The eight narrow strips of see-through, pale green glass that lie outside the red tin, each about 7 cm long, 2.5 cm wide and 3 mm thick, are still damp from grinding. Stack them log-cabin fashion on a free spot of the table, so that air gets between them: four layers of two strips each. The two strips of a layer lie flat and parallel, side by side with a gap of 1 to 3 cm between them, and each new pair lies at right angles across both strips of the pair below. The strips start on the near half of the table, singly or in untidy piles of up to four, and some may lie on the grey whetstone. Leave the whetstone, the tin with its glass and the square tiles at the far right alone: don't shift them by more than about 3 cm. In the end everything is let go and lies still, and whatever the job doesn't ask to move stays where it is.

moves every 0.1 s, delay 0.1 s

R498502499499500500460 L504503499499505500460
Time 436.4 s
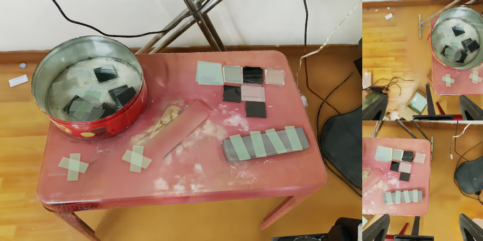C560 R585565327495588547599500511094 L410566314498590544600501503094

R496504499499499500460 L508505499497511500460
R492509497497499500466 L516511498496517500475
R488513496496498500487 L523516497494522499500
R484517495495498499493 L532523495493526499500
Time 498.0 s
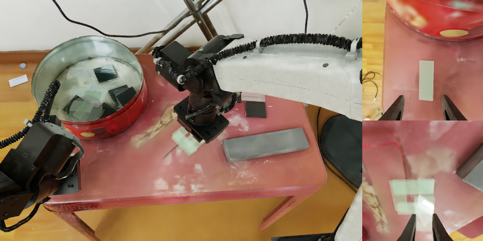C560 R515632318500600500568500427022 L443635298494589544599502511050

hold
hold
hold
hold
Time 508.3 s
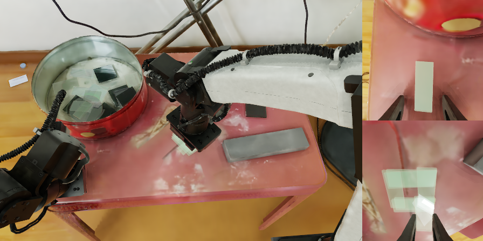C560 R512635314499600500568500427022 L444641298494589545599501512050

R502514499
R502513499
R501511499
R501508499
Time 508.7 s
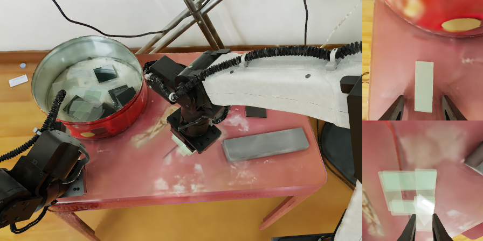C560 R512637314499600500568500427022 L444641298494589545599501512050

R501505499
hold
hold
hold
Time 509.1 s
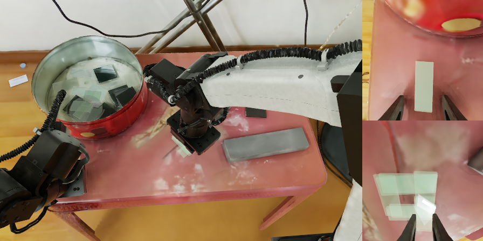C560 R512639314500600500568500427022 L444641298494589545599501512050

R500500500500500499514 L500500500500500500466
R500500500500500499511 L500500500500500500466
R500500500500500500507 L500500500500500500481
L500500500500500500495
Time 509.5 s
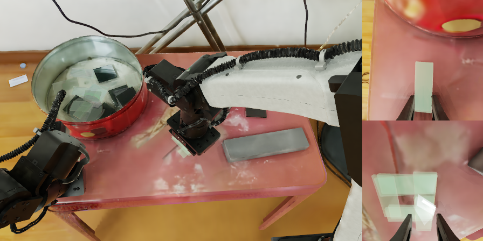C560 R512639314500600499568499427033 L444641298494589545599501512022

L500500500500500500495
L500500500500500500495
L500500500500500500505
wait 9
R499492501502501502500 L501495502503500499500
R497485503503501503500 L502489505505500498500
R495477504505500505500 L503483508508500497500
R494469506507500508500 L506477512511500495500
R500468505506501507500 L507464513511500495500
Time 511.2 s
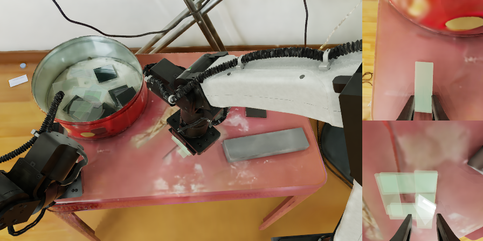C560 R511636314498600502568503427033 L443640298494588547599501513022

R507471504504502504500 L507453511509501496500
R520476503501503501500 L507444510506501497500
R530478502499504499500 L508438511506501497500
R528483501498503498500 L506454508504501498500
